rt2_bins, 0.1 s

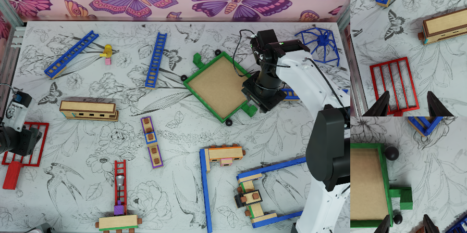R 389 -231 72, 0 -1 -100, -77 -64 1, 44. L 293 395 101, 49 -7 -87, -30 -95 -10, 54. Camera 3 2 866, 40 0 -92, 0 -100 0

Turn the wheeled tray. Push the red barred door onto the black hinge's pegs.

0 128 128 128 128 128 128 135 112 138 127 126 137 139 102
